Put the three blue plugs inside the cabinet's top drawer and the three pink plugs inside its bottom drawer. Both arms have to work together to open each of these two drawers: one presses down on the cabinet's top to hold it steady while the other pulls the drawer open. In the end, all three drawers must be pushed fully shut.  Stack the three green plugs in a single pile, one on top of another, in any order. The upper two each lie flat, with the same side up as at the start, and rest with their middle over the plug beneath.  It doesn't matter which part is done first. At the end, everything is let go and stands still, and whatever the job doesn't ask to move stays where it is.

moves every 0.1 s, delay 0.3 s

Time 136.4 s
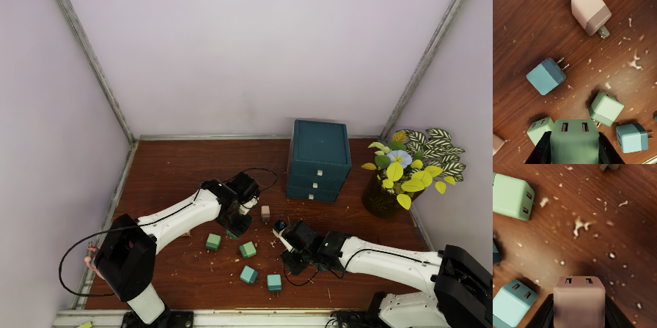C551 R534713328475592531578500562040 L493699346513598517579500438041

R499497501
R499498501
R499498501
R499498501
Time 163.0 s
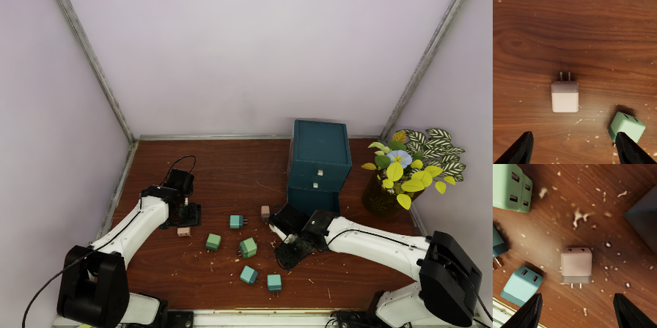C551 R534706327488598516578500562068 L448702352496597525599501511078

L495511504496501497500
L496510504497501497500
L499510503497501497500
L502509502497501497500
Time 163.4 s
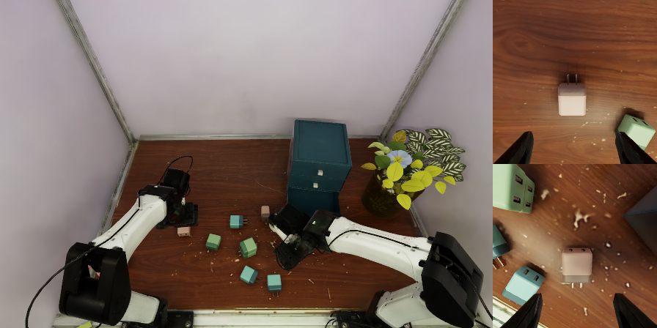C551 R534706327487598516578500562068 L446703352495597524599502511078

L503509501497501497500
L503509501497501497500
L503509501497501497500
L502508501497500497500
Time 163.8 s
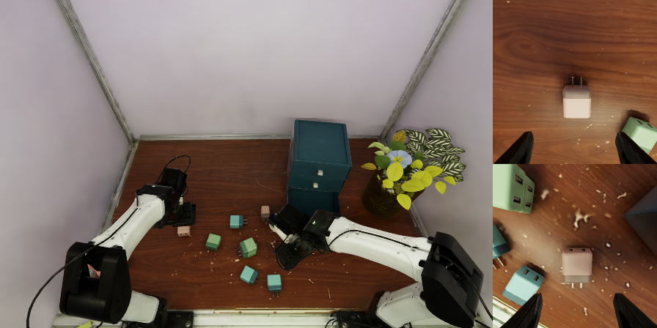C551 R534706327487598516578500562068 L444703352495597524599503510078

L502505500
L501502500
hold
hold
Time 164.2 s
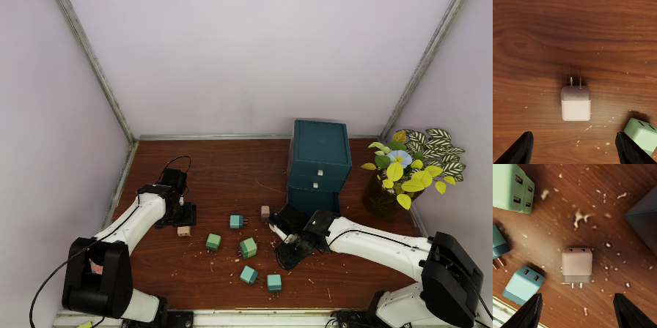C551 R534706327487598516578500562068 L445706353497598521599501510078

hold
hold
R499512501 L499511502
R497523503 L499523504
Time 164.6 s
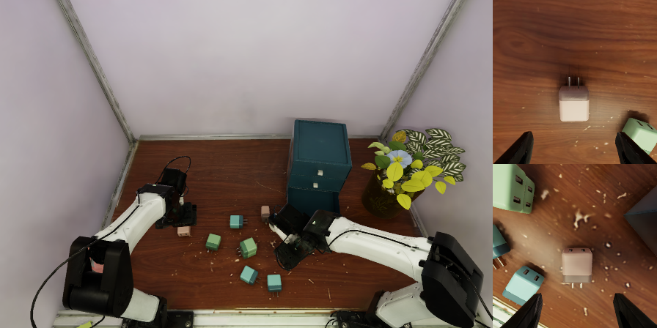C551 R534706327487598516578500562068 L445706353498598521599500510078

R497533503 L499533505
R496535504 L500534506
R494531506 L501529509
R492527508 L501525512504500500500
R493517507 L501516510504500500500
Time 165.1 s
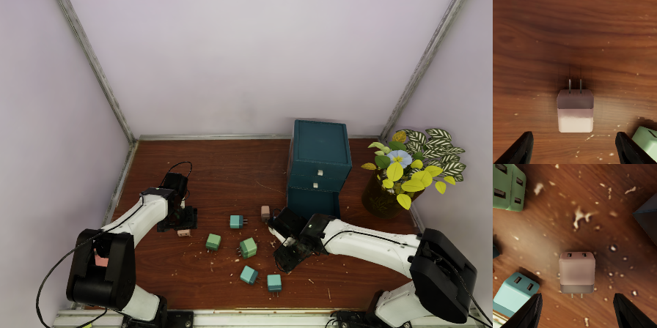C551 R534715327489598515578499562068 L445715352497598517599501510078

R495509506 L500507508503500500500
R497503504 L500500506
R499502503 L500499504
R501503501 L500500502
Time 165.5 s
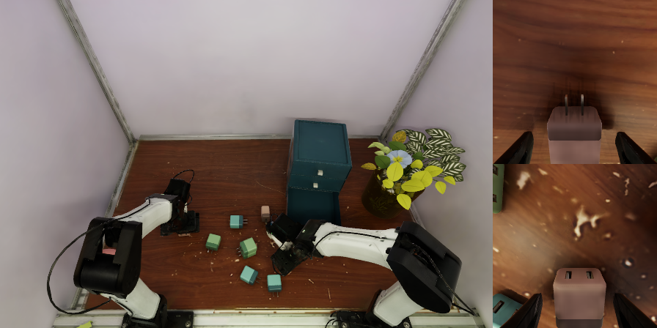C551 R532721328488598516578500562068 L445721354497598519599501510078

R502503500
R502503500
R502502500
R502502500500500499460 L500500500500500500460
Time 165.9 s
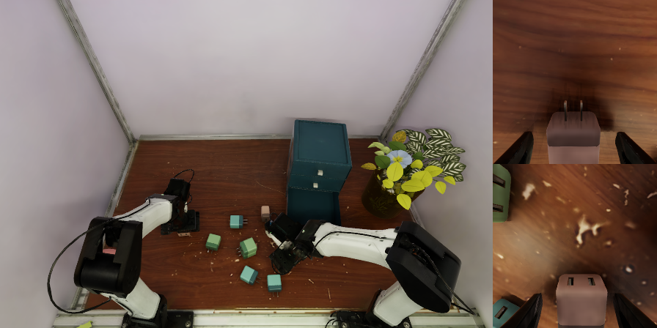C551 R531721329487598517578500562068 L445721355498598521599500510078

R501501499500500500460 L500500500500500500460
R501500499500500500475 L500500500500500500466
R501500500500500500486 L500500500500500500485
R501500500500500500486 L500500500500500500486
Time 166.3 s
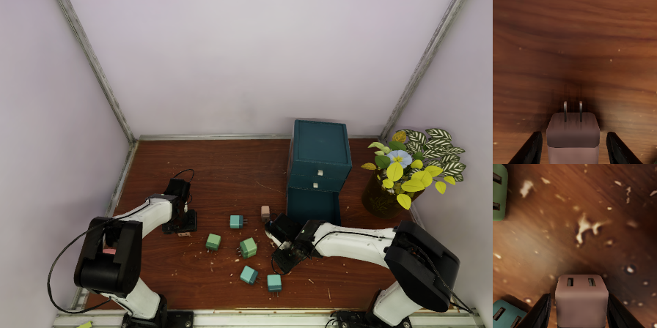C551 R532721329487598516578500562041 L445721355498598521599500510041

R501500499500500500486 L500500500500500500486
R501491498 L500492499
R502481497 L501485497
R506465497501499500490 L501471495
R508449499502498500490 L501458494
R514438509508495502490 L502447496
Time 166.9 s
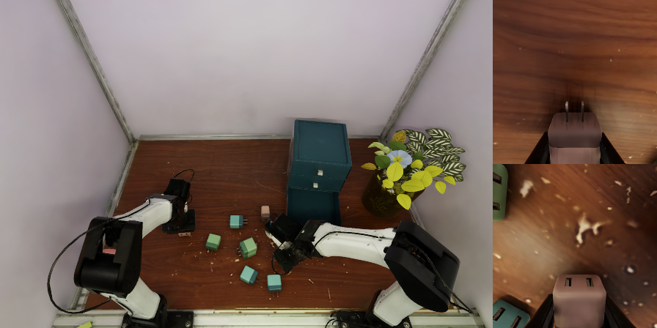C551 R532721328488598516578500562041 L445721355498598520599500510041

R522436516512491501490 L502446495
R532448522512490497490 L501458491
R534458526512489494490 L500469489
R531465528512488492490 L500476489
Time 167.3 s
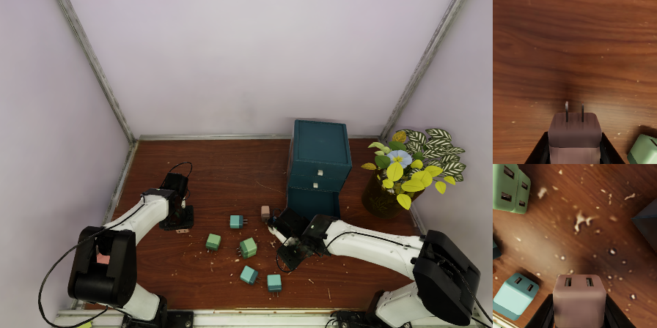C551 R535707329484597520576499565041 L445709355498598522599500510041

R522473521509490494490 L501481493
R520474525509490494490 L501483497
R520475532509490494490 L502486499
R524475539510490493490 L502487500
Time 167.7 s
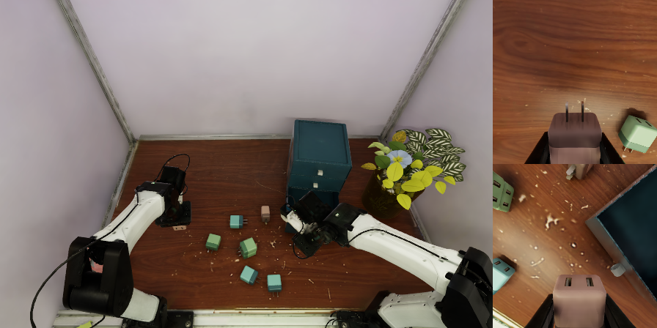C551 R545698336487595527570489571040 L445703352498598519599501510041

R518480533508491493490 L502487501503500499490
R516487533507490493490 L502487502503500499490
R517491536506490493490 L502488502503500499490
R519491543507490494490 L502493502
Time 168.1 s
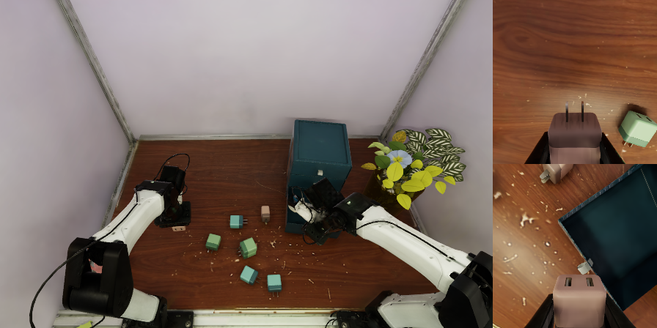C551 R553694346490594532564481574040 L444703351497598518599501510041

R514489539508491496490 L501498500
R510490541509489499490
R509491541510488500490
R509492543510489501490
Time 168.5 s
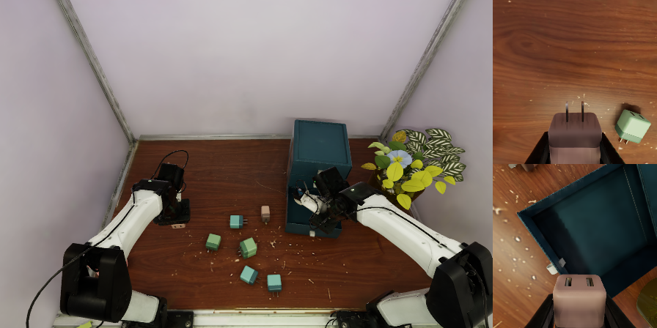C551 R560695355496594533557475578041 L445700352498598521599500510041

R508491540510490501490
R501489533509491502490
R499487530509492503490
R499488527508493503490
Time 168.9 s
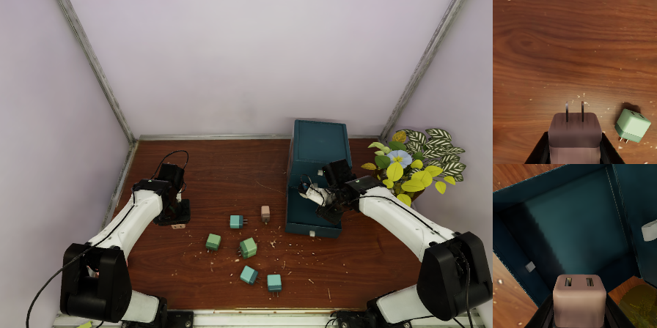C551 R566698363495593536550472582041 L445700352498598520599500511041

R499488525508494503490
R499488523508495503490
R498488522507495503490
R499489521507496503490
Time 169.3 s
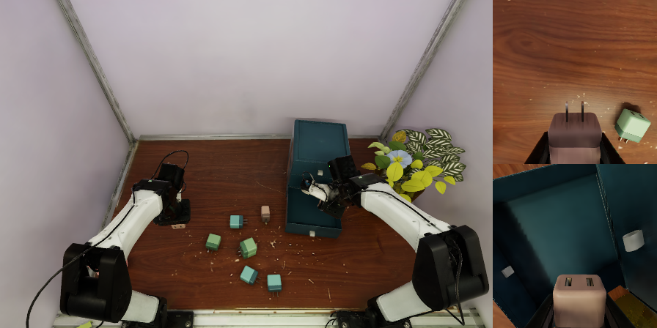C551 R567698368492592538544469584041 L445700352498598520599500511041

R499489521506496503490
R499489520506497503490
R497488518506497503490
R496487515506498503490
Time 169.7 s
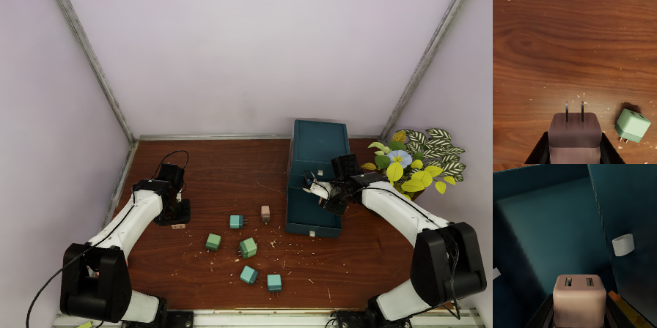C551 R568699371490591540542468585041 L445700352498598520599500511041

R496486513505499503490
R496487512505500503490
R496487512505500503490
R497487512505500502490
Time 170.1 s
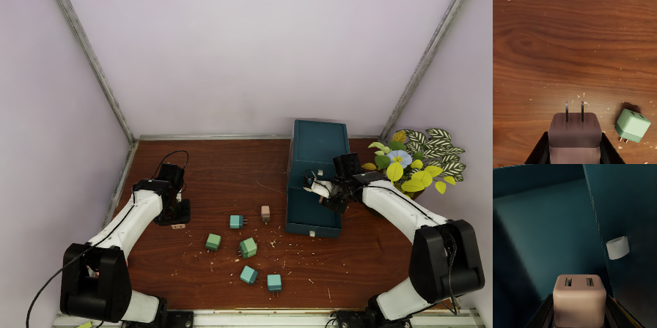C551 R569699372489591540540467586041 L445700352498598520599500511041

R497488511504500502490
R498492507503500502490
R499497503
hold
